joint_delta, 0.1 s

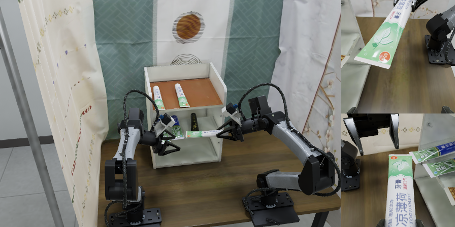R joints 15 41 47 -45 -55 -32, 148 -88 276, 23 91 -36, 97 -24 -1, 29. L joints -10 50 49 -57 64 55, 147 91 250, 7 -93 -37, -100 -8 2, 75. Camera -862 248 1061, 83 -12 -55, -15 -99 -1

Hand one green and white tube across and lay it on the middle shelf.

R537464486586664636471 L519486509477507509501
